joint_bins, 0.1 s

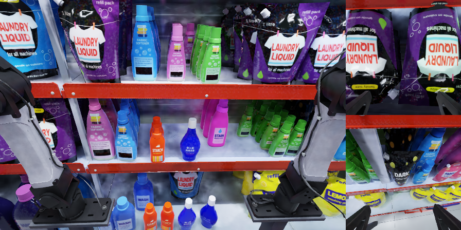R joints -99 87 76 -78 -54 -94, 98 -592 227, 80 -13 -58, -11 -99 6, 92. L joints 95 94 82 -87 56 -78, 110 588 225, 83 -1 -56, 2 100 0, 92. Camera -326 40 519, 87 -3 -49, -3 -100 1

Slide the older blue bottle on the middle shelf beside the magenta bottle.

130 119 121 127 136 121 255 128 128 128 128 128 128 255
